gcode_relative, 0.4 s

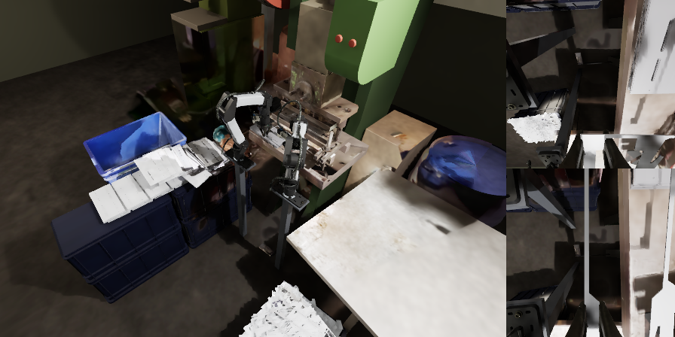R 149 -47 138, 4 35 -94, 100 -9 1, 13. L 174 151 136, -2 -9 -100, 99 -11 -1, 19. Camera -800 -731 1170, 49 50 -71, 71 -70 0

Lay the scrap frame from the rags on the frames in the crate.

T1 G91 G1 X-1.1 Y0.0 Z0.0 A0.0 B0.6 C0.0 S0.0
T2 G91 G1 X-0.5 Y0.0 Z-0.3 A0.0 B0.0 C0.3 S34.4
